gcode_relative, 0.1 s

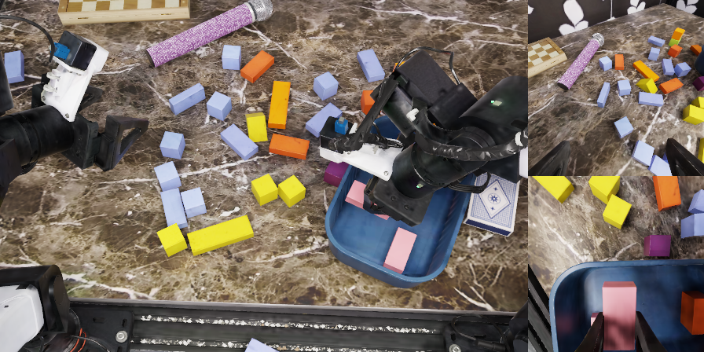R 173 -110 101, 16 29 -95, 91 -42 2, 27. L 259 237 154, 69 -52 -50, -59 -81 1, 84. Camera -147 20 702, 50 3 -87, 5 -100 0

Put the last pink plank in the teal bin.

T1 G91 G1 X0.0 Y0.0 Z0.0 A0.0 B0.0 C0.0 S14.9
T2 G91 G1 X0.1 Y0.6 Z-0.2 A0.1 B0.0 C0.1 S83.7
